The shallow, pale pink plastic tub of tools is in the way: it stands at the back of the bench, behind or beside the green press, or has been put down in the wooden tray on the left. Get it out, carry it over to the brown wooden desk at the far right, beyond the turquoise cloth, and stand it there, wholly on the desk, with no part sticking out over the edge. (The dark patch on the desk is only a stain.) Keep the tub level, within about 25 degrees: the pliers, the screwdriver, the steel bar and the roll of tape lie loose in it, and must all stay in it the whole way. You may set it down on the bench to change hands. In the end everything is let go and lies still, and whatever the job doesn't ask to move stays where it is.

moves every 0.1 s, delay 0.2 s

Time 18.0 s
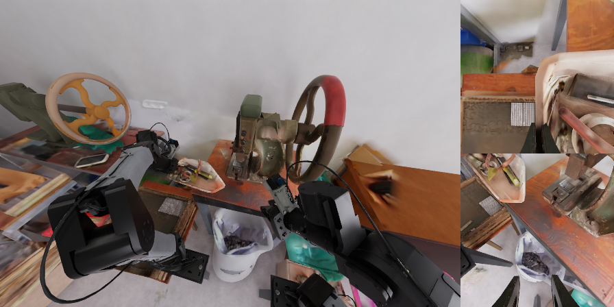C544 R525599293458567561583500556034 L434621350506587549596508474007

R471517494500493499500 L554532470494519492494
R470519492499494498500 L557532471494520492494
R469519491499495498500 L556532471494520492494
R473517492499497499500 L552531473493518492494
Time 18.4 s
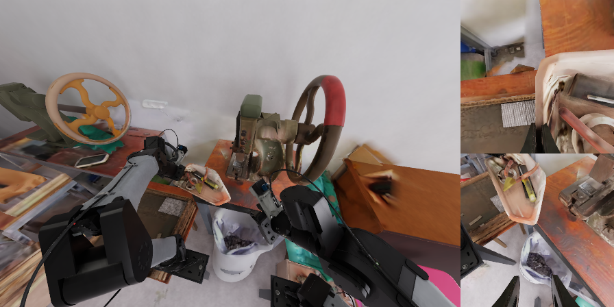C544 R515603292452567557576500565034 L444624343512587548592508462007

R473518491499498499500 L548531475492516492494
R471520490500499499500 L546532476492515492494
R474519491500499499500 L541531477492513493494
R480520494 L536530477491510493494
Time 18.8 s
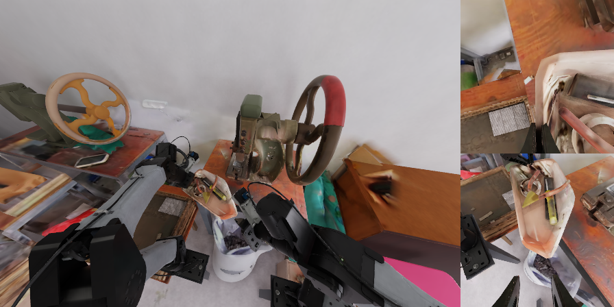C544 R504608288447567552570500571034 L455627337519587546585509449007

R484519497500502498500 L531528479491508493494
R485515497 L527527480491507493494
R489514498500501499500 L523527481491506494494
R492513499 L521526482491505494494
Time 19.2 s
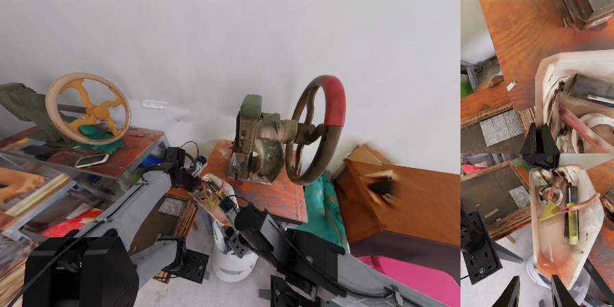C544 R495615286447569549568500573034 L463629335523586545581508442007

R494512500 L519525482490505495494
R495511500 L517524482490505495494
R496510500 L516524482490505495494
R497509500 L516524482490505495494
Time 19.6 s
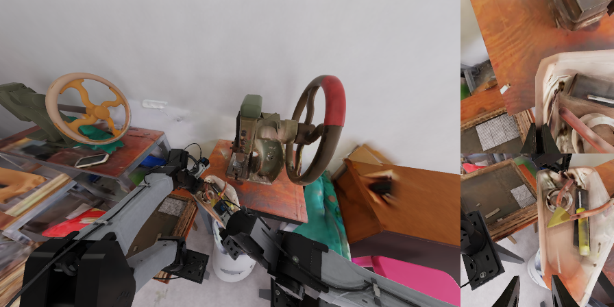C544 R492618285447569549568500574034 L465630334525586544580508440007

R497510500 L515524483490504495494
R498511501 L514523483491504495494
R499509501 L513523483491504495494
R501506500 L513523484490504495494
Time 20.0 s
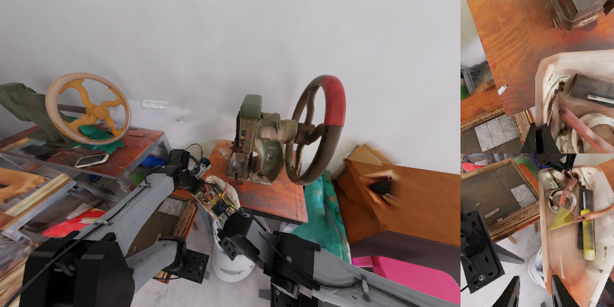C544 R490621285447569549568500574034 L466631333525586544579508439007

R501503500 L513523484490504495494
R500502500 L513523484490504495494
L513523484490504495494
L513523484490504495494
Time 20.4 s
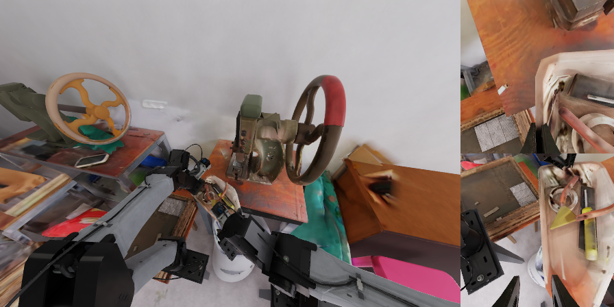C544 R490622285447569549568500574034 L466631333525586544579508439007

L513523484490504495494
L512520486491504495494
R501502501 L509513491494503496494
R501502501 L506506495497502497494
L505504496498501498494
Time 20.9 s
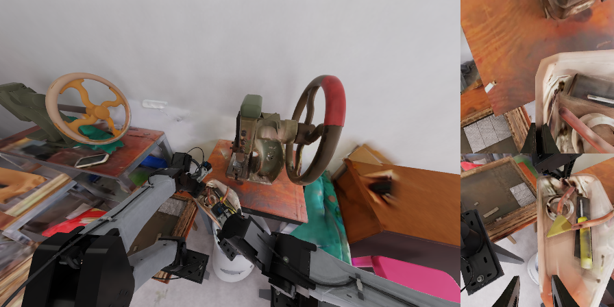C544 R490622285447569549568500573034 L468635330527588539578503438007

L504504496498501498494
L504504497
L503504497
L503504497
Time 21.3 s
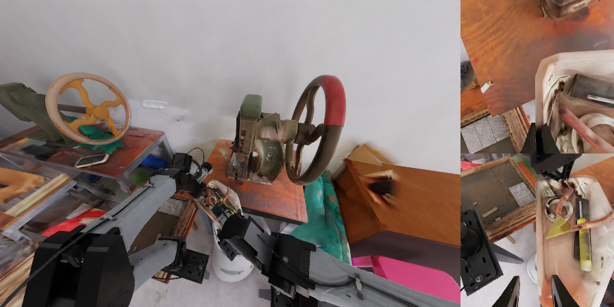C544 R490622286448569550568499573034 L468635330529588538578502437007

R499504501 L503504497
R498506502 L503503497
R496514504499499500500 L503503497
R494519507 L503502498
R493525508 L503502498
R493526508 L502502498
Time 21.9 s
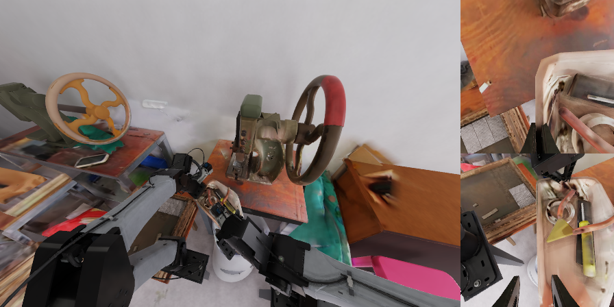C544 R489624286447568550569500573034 L468636329529588537578501437007

R496518505 L502502498
R497516504499498499500 L502502498
R496513505 L502502498
R497514505 L502503498
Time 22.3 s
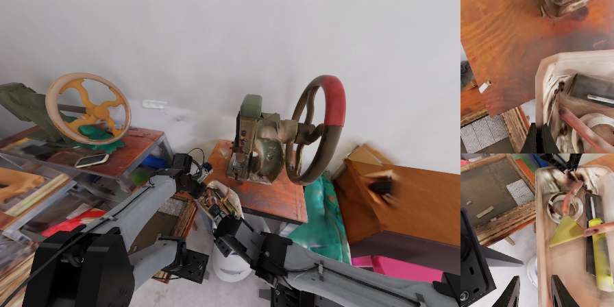C544 R486632289447569550569500572034 L469636329529588537578501437007

R499513504 L502502499
R498510504 L501502499
R498508503
R499506502
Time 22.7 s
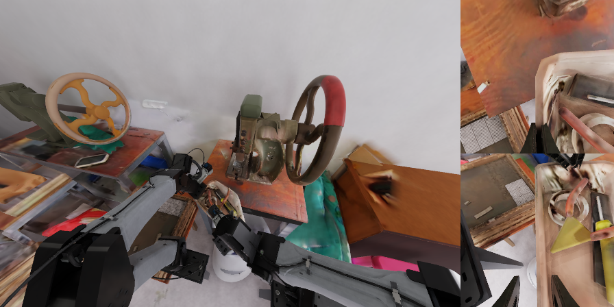C544 R485636290447568550569500572034 L469636329530588537578500437007

R500506502
R499505503
R500505502499498500466
R500503502499498500466
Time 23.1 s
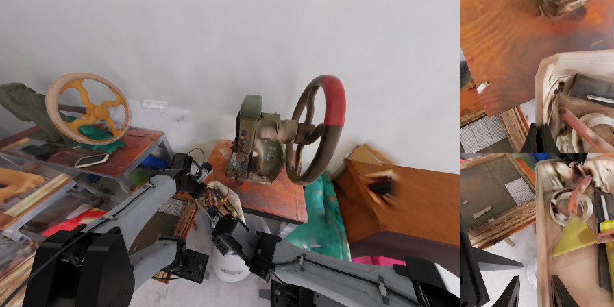C544 R484638291447568550569500573034 L469636329530588537578500437007

R501501501499498500489
hold
hold
hold
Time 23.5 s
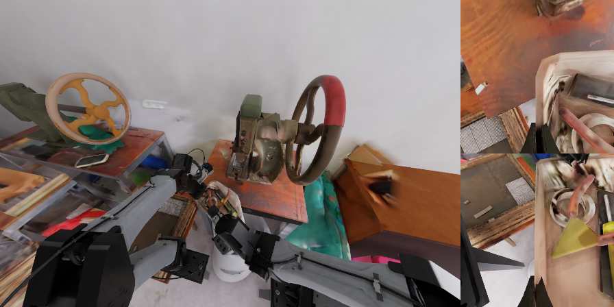C544 R484639291446568549568501573003 L469636329531588536577500436007

R501498501
R502496500
R501496500
R501496500
R501496500
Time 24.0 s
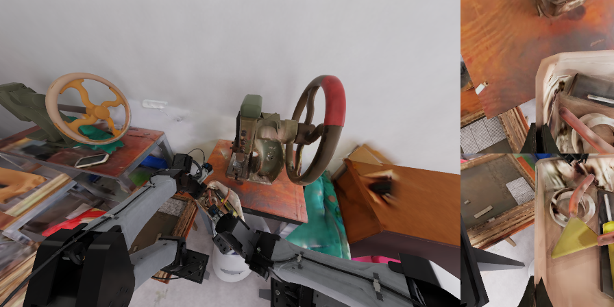C544 R484639291446569549568502573003 L469636329531588536577500436007

R501496500
R501496500
R501496500
R500496500
R500496500
R499496500
R498496500
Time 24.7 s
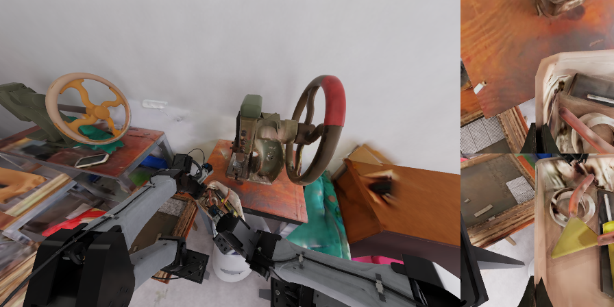C544 R485639291446569548568501573003 L469636329531588536577499437007

R498496500
R498496501
R498496501
R498496501
R498496500
R498496501
R498496501
R498496500
R498496500
R498496501
R498496501
R498496501
R498496500
R498496500
R498496501
R494485506504501503498 L501500499
R489475511507502506498 L503499498
R489475510507501506498 L503500498500500501522
R490476511506502506498 L503500498500500501522
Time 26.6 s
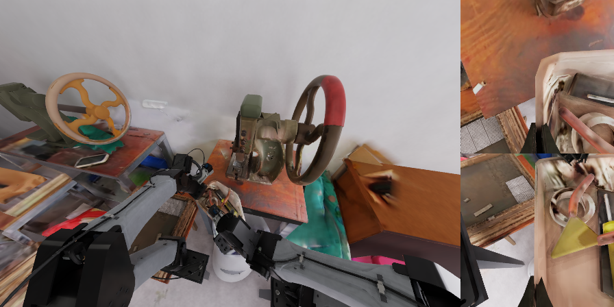C544 R485639291446569548568501574003 L470636329531588536577498437007

R490476511506502506498 L503500498500500500516
R489474512507502507498 L502501497
R489474512507502507498 L502502497
R489474512507502507498 L502503497
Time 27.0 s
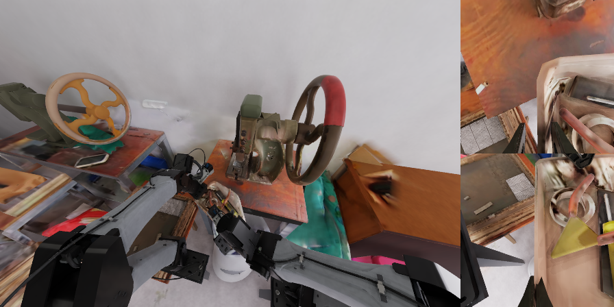C544 R485639291447570547567501574003 L470636329530588537577500437027

R489474512508502507498 L501497496
R489474512508502506498 L501491494
R492473510508504506498 L496476494498499499500
R495472509508505506498 L492464496500498499500
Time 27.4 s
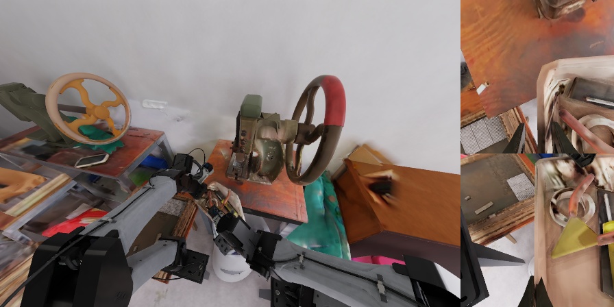C544 R485639290447570547567502574003 L470635329530588537577501437028

R495471510508505507498 L493471499
R498468506508508508498 L487474501502495499500
R503467502508510508498 L481476499499492499500
R505469501508510507498 L480476501499492499500
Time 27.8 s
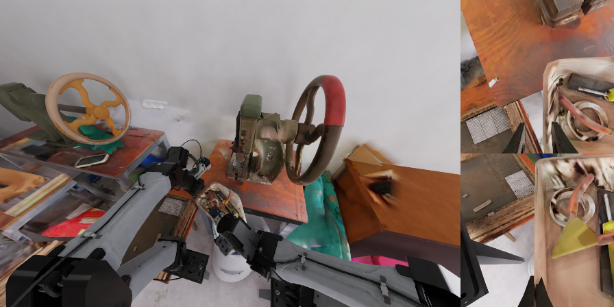C544 R486640290448571547568501574003 L468626328529588538579501439028

R513471502508514507498 L476475504500490499500
R521475502508517506498 L472477504500488499500
R518477504508517506498 L478484503499491499500
R524477508509520506498 L484490503498494499500
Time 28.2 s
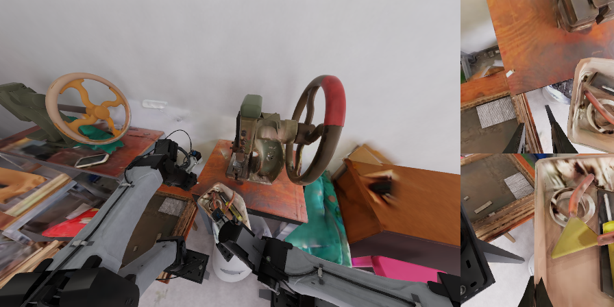C544 R489636286449571549571501571003 L461618328524588541585501448028

R531477508509524506498 L488495501497495498500
R527478509509521506498 L491497500498497498500
R529480515509524507498 L496500499
R533482518510525506498 L500502498
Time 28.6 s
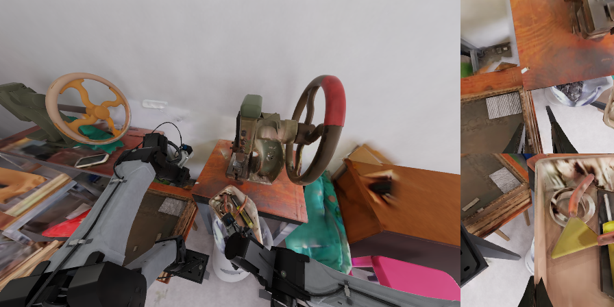C544 R499635282459572556580499560003 L453612331519588544591501458028

R531484517510523505498 L502502498498501498500
R532487522510524505498 L502502498498501498500
R535489526510525505498 L502502498498501498500
R534490526510523503498 L502503498497501498500
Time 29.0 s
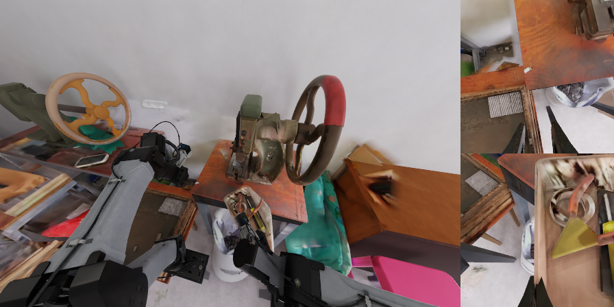C544 R509635283469571563589499545003 L452612331519588545591502459028

R538492528510524502498 L502502498498501498500
R540493530510525502498 L502502500
R538493528510523501498 L501502500
R540494528510523500498 L501502499
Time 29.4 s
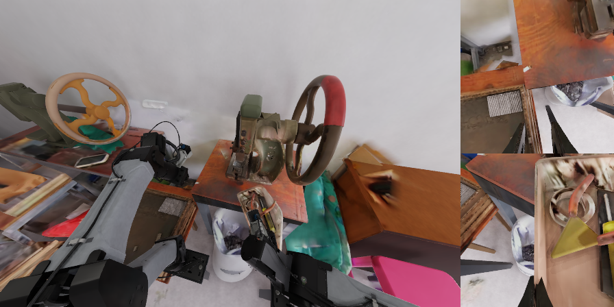C544 R519637287480571568596501528003 L452612330519588544591501459028

R541494528510523499498 L501502500
R537493527510521499498 L501502500
R538492525510521498498 L502502500
R541492524510521498498 L502502499
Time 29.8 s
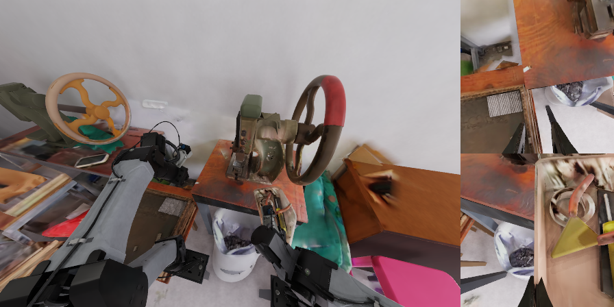C544 R531641292495571570600501507003 L452612330519588544591501459028

R538492521509519497498 L501502499
R540492519509519496498 L501502500
R542491519508519496498 L501502500
R537490516508516496498 L502502499
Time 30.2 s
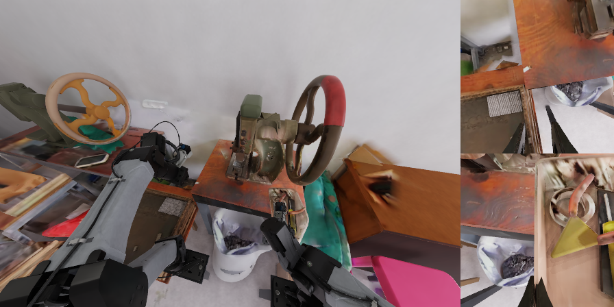C544 R543643297508570571599501487003 L452612330519588544591501459028

R539490514508517496498 L502502500
R541490513508517496498 L501502500
R536489512507515495498 L501502499
R539489509506516494498 L502502499
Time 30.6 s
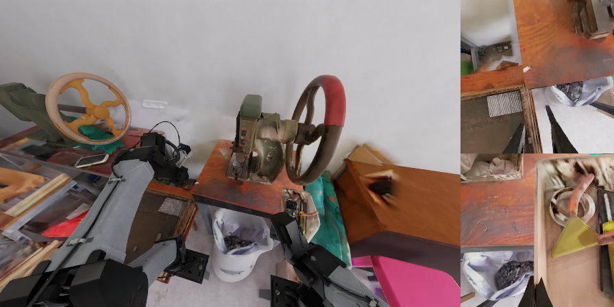C544 R554645299520570569596501470003 L452612330519588544591501459028

R542488509506517495498 L502502500
R537488508506515494498 L502502500
R539489506505514494498 L502502499
R543489506505515494498 L502502499
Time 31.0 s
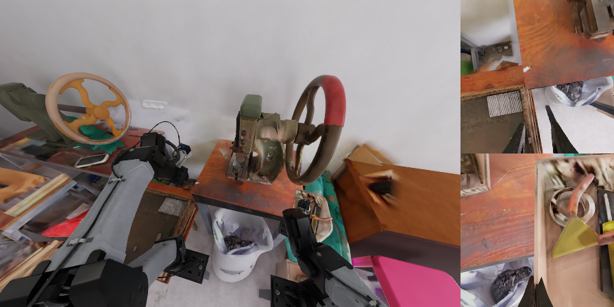C544 R565645300532569565589502455003 L452612330519588544591501459028

R536489506504513493498 L501502500
R537489506503512493498 L501502500
R541487509503512494498 L502502500
R536486508504511493498 L502502500
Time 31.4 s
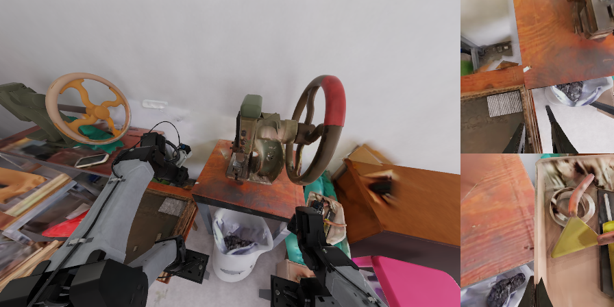C544 R575645299540569561583502444003 L452612330519588544591501459028

R537483511503509493498 L502502499
R541479517505508493498 L502502499
R538477517505507493498 L501502500
R540471522506506492498 L502502500
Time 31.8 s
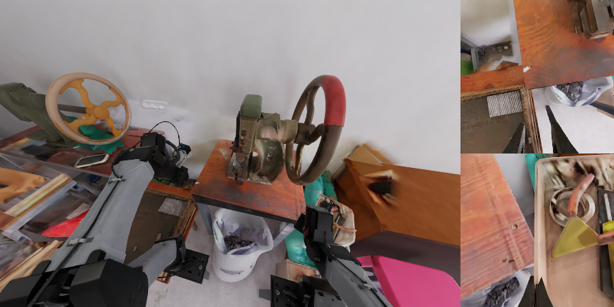C544 R586647299546570554576500435003 L452612330519588544591501459028

R544466529508505492498 L502502499
R546465530508505491498 L501502500
R547465531507502491498 L502502500
R547466532506500492498 L502502499
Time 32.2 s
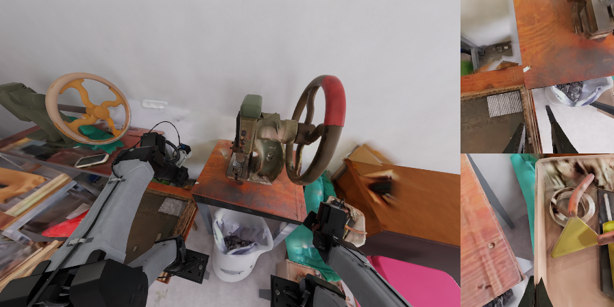C544 R596647300550571550571500429003 L452612330519588544591501459028

R550464535506500491498 L501502499
R538465531507499491498 L502502500
R538464532507498491498 L502502500
R542464533507498491498 L501502500
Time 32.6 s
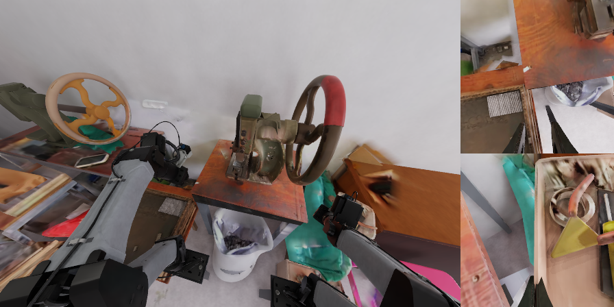C544 R607646304550572548569500428003 L452612330519588544591501459028

R550463536507498491498 L502502499
R541464531507498490498 L502502499
R542463531507497490498 L502502500
R545463532507496490498 L502502500
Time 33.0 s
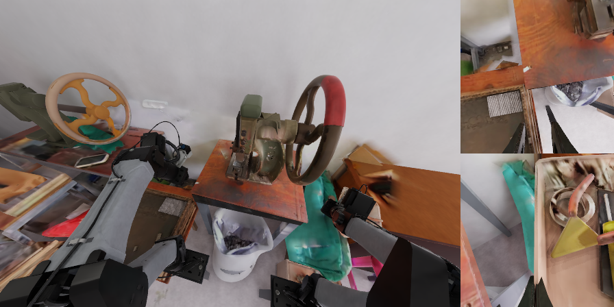C544 R616643310549572549571500429003 L452612330519588544591501459028

R552463534507496490498 L502502500
R540466527507496490498 L502502499
R541468526506495490498 L502502499
R545470526506493491498 L501502500
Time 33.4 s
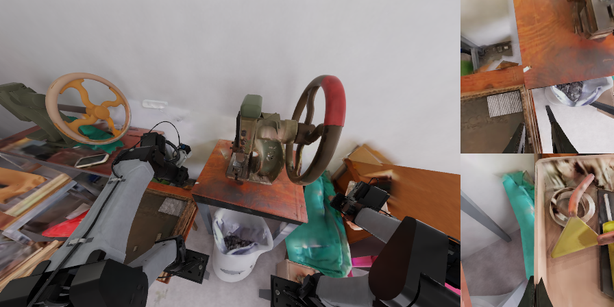C544 R628640316548570552573500432003 L452612330519588544591501459028

R552469528506493491498 L501502499
R554468527506491490498
R554469527506489490498 L501502499
R550470525506488490498
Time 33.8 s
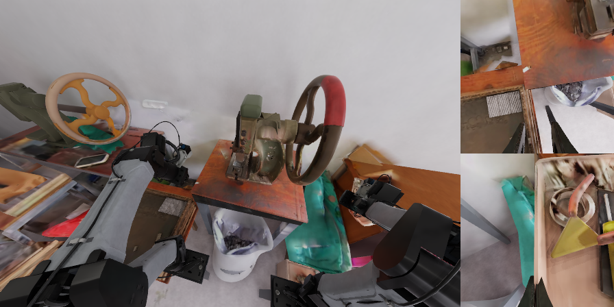C544 R639640320545571554576501435003 L452612330519588544591500459028

R550472523506487490498
R551473522507485489498 L501502499
R544472521507487489498
R545473519507486489498
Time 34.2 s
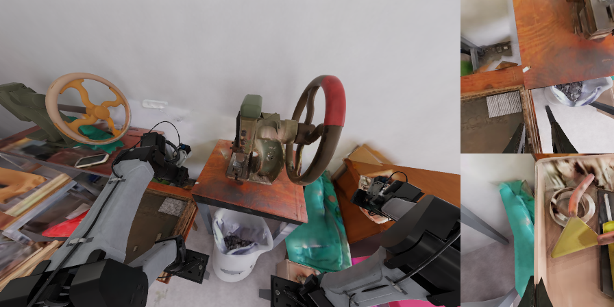C544 R650641322541571557581501441003 L452612330519588544591500459028

R547474519507484489498
R540472519508486489498
R539473517508487489498
R540473517507486489498
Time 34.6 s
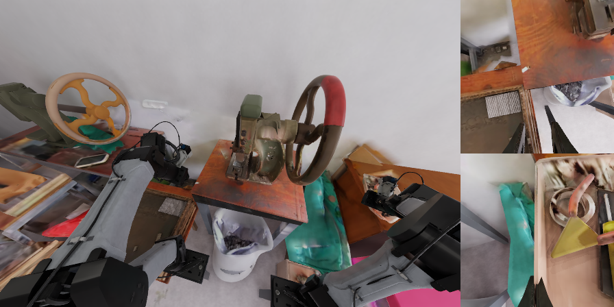C544 R663643323534571562587502451003 L453612330520588543591500458028

R545474519508484489498
R545475517508484488498
R542476517509485488498
R540476518509486488498
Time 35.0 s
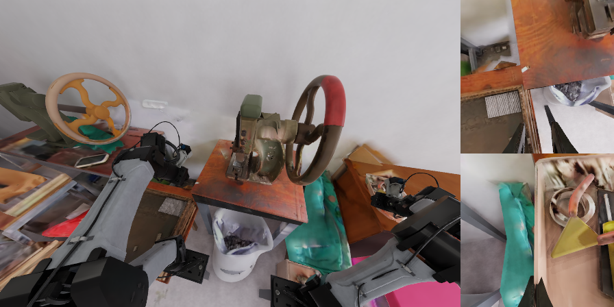C544 R673646324526571565592502460003 L453612330520588543591499458028

R536477519509486489498
R534478518510487489498
R532484517509488490498
R529490515508490491498
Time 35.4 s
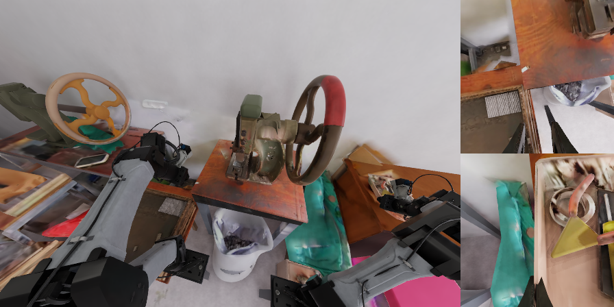C544 R683649324521571567595502468003 L453612330520588543591499458028

R526496514507491492498
R522500514507493493498
R517491513508494493498
R514488513508495493498
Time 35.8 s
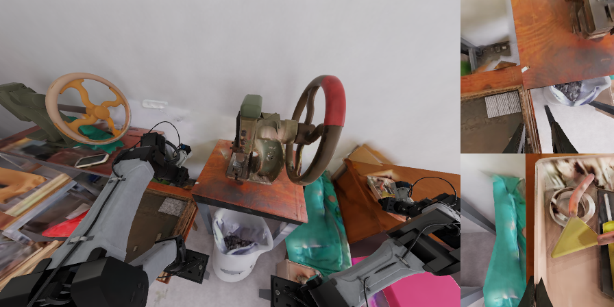C544 R689656325516572568597503474003 L453612330520588543591499458028

R511492512507496495498
R510494512506497495497
R508497510506497497497
R507500509505498498497
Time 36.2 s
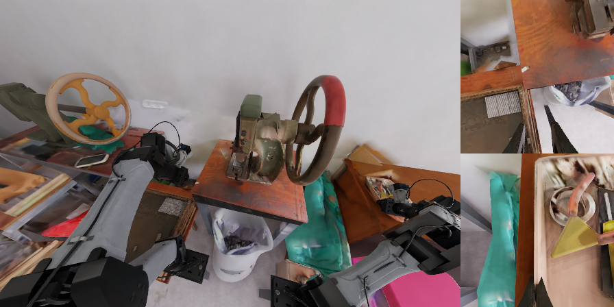C544 R691660326516571569597501476003 L453612330520588543591499458028

R506503508504498498497
R505504507504499499497
R503506506503499500497
R503508506
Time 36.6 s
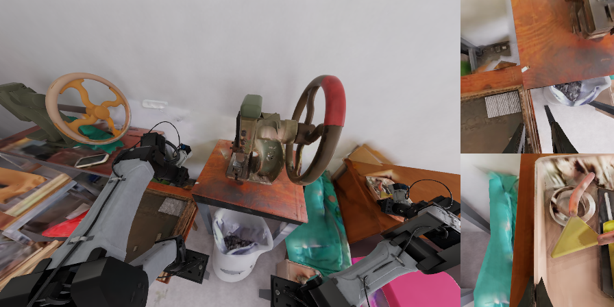C544 R692660327516570569597500477003 L453612330520588543591499458028

R502511505502500501497
R501512505
R501511505
R501512504
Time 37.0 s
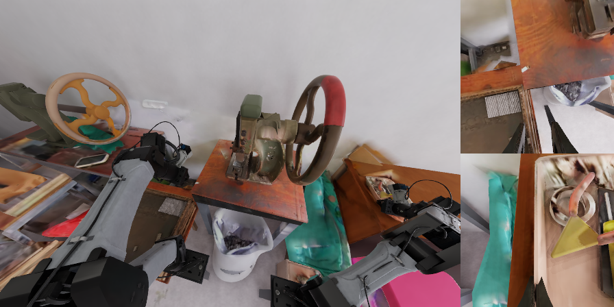C544 R693661327516570570598499478003 L453612330520588543591499458028

R501512504
R501512504
R501512504
R501511504
R501511504
R501511504
R500511504
R500511503
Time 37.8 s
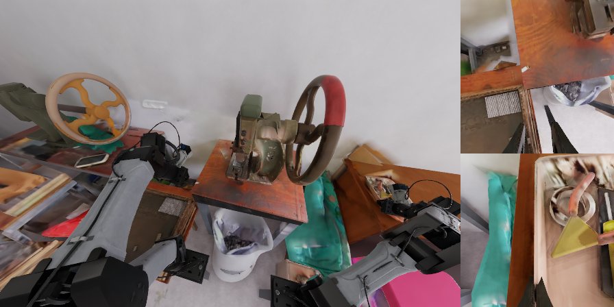C544 R693661327517570570597499478003 L453612330520588543591499458028

R500511503
R500511503
R500511503
R500511503
R500511503
R500511503
R499511503
R498511502
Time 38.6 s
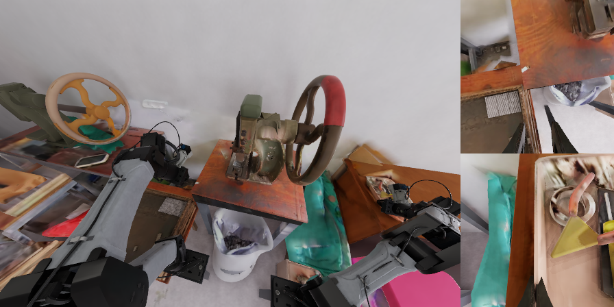C544 R693661327517569570597499477003 L453612330520588543591499458028

R497511501
R497511500
R497511500
R498504502500500501528
R499496504500500500528
R501485503501500499518
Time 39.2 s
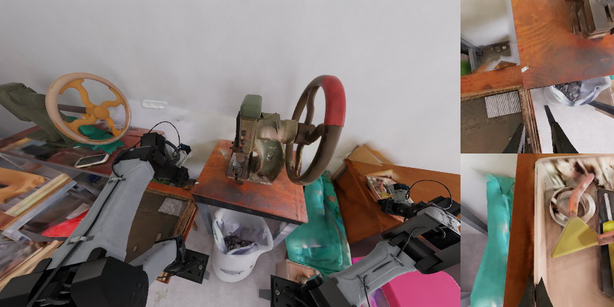C544 R694661327518569571597499477008 L453612330520588543591499458028

R503471503502500496500
R504454503503500494500
R505436503504500491500
R505417500505500488500
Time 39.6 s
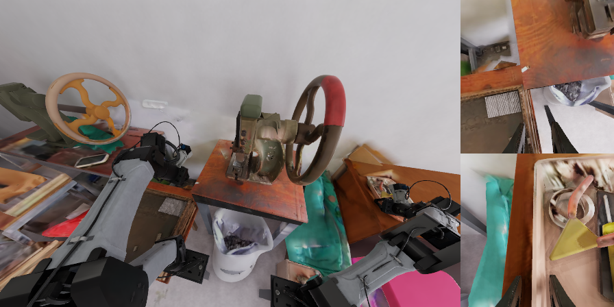C544 R695661328518568571597499477030 L453612330520588543591499458028

R505420500505500489500
R503413496506500488500
R499424493505500490500
R496432490504500491500
